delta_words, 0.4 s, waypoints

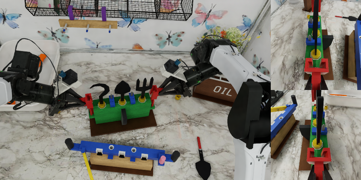R 124 558 413, -83 53 -18, -21 2 98, 11. L -143 554 357, 83 54 17, 19 1 -98, 12. Camera 698, 5 80 60, 100 -6 0

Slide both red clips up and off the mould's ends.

R left 1 up 6 cw 1 tipleft 1 close 11 L left 1 up 4 away 1 tipaway 1 tipright 1 close 12
